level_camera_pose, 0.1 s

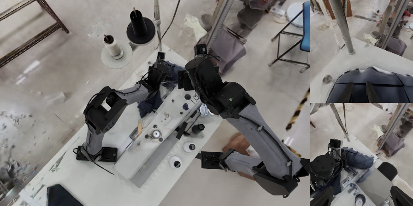R 130 584 272, -6 71 71, 100 -1 9, 90. L 16 832 429, 21 50 84, 97 -2 -23, 22. Camera 890, -2 97 25, 100 2 0
R532646318494571571600499509090 L504708357521550584597498477022

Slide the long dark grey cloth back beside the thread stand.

L502709354516555582598500481021
